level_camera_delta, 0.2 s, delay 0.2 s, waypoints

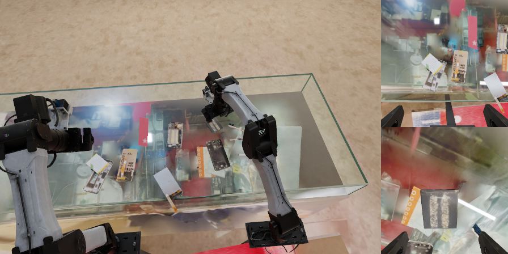R 104 857 599, -4 99 10, 89 -1 46, 83. L -365 613 341, -3 89 45, 100 -1 9, 95. Camera 923, -1 84 54, 100 2 0

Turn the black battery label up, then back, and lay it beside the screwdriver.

R494556499494499498499
